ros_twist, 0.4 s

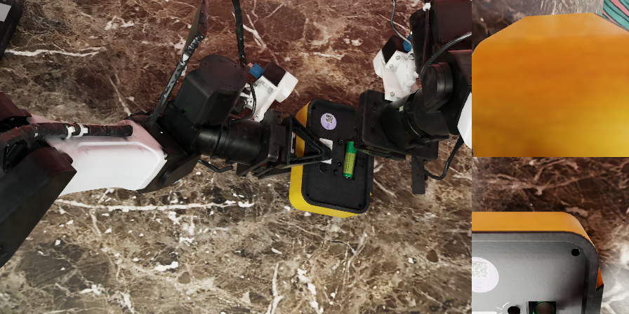R 398 -110 69, 0 34 -94, 13 -93 -34, 0. L 369 -56 46, 14 -91 -38, 6 -37 93, 40. Camera 124 -13 754, 30 8 -95, 25 -97 0

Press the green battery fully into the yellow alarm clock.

right_twist: {linear: {x: 0.003, y: 0.003, z: -0.001}, angular: {x: -0.01, y: 0.02, z: 0.00}}
right_gripper: {position: 0.000}
left_twist: {linear: {x: 0.000, y: 0.000, z: 0.000}, angular: {x: 0.00, y: 0.00, z: 0.00}}
left_gripper: {position: 0.024}
